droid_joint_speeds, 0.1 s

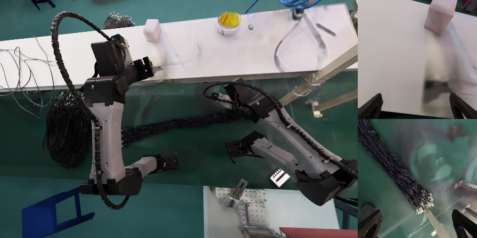R joints 21 54 44 -60 11 -36, 198 -189 289, 38 -6 -92, 75 -56 35, 93. L joints -10 80 92 -57 1 -10, 367 163 483, 70 -14 -70, -6 -99 14, 92. Camera 4 12 942, 27 8 -96, -19 -97 -14

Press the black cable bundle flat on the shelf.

[-0.08, 0.22, -0.17, 0.30, -0.03, -0.34, 0.00, 0.02, -0.30, -0.29, -0.04, -0.15, -0.29, 0.00]
